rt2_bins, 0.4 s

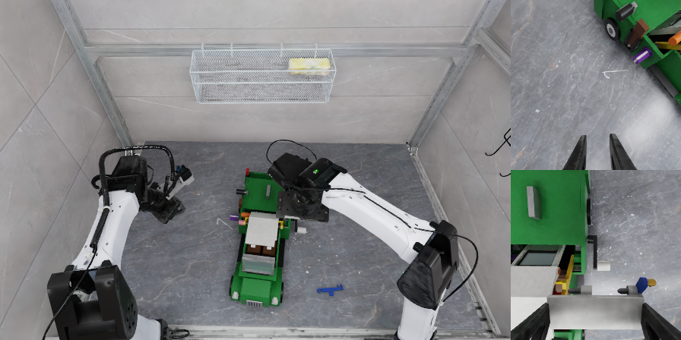R 312 -56 197, 31 -5 -95, -13 -99 1, 83. L 339 284 182, 38 -36 -85, -69 -72 0, 24. Camera -111 65 899, 63 0 -78, 0 -100 0

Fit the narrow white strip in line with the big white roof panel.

0 93 160 124 130 135 130 140 128 128 128 128 128 128 189
